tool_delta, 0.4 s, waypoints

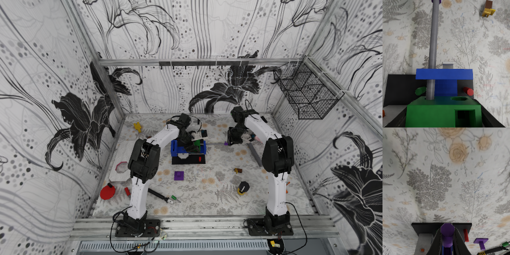R 224 795 545, -23 97 0, 0 0 -100, 16. L 32 798 525, 60 80 1, 3 -1 -100, 66. Camera 895, 0 77 64, 100 1 0

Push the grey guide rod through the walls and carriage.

R468500507499495500484 L511500509500503502459
